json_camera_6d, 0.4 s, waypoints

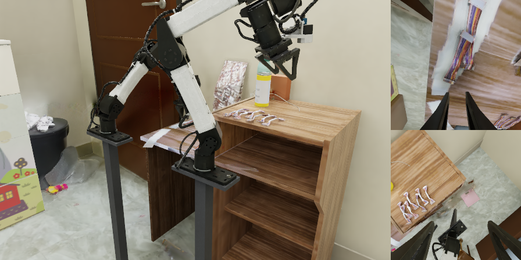R 243 -159 804, 47 79 38, 19 34 -92, 94. L -56 -71 1549, 2 94 34, 92 11 -38, 28. Camera 523, 0 -94 -35
{"right": {"position": [0.243, -0.159, 0.804], "rotation": [0.860, -0.510, -0.012, 0.186, 0.336, -0.923], "gripper": 0.094}, "left": {"position": [-0.056, -0.071, 1.549], "rotation": [0.392, -0.318, 0.863, 0.920, 0.110, -0.377], "gripper": 0.028}}

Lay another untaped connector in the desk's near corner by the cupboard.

{"right": {"position": [0.243, -0.159, 0.804], "rotation": [0.861, -0.509, -0.013, 0.186, 0.337, -0.923], "gripper": 0.094}, "left": {"position": [-0.067, -0.069, 1.550], "rotation": [0.392, -0.300, 0.870, 0.920, 0.139, -0.367], "gripper": 0.027}}
